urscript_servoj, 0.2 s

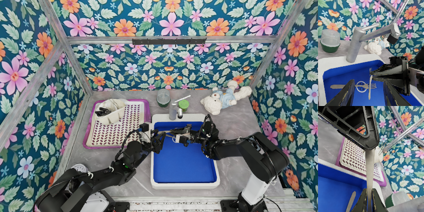R joints 29 102 36 59 -42 -50, 320 2 149, 31 94 -10, 69 -15 71, 9. L joints -40 74 20 49 -1 -23, 292 62 188, 77 -63 -9, -56 -74 38, 45. Camera -109 70 892, 63 0 -78, -1 -100 -1
servoj([0.5090, 1.7776, 0.6354, 1.0291, -0.7362, -0.8761]) # right
rq_move(231) # right
servoj([-0.7023, 1.2877, 0.3455, 0.8594, -0.0255, -0.3930]) # left
rq_move(133) # left

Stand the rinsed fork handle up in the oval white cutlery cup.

rq_move(255) # right
rq_move(143) # left
